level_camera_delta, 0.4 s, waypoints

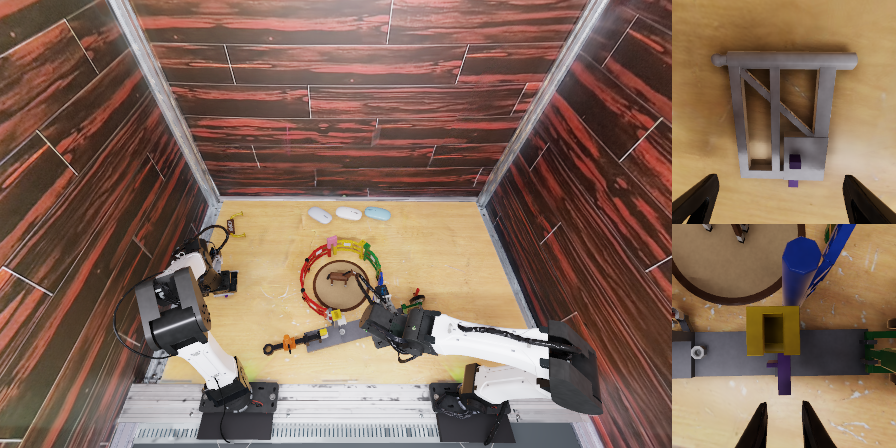R 134 810 273, -10 89 44, 97 -1 25, 27. L -381 878 415, -2 99 14, 99 0 16, 87. Camera 911, 0 78 62, 100 0 0

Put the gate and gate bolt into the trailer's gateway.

R500500500 L501517502501501500501
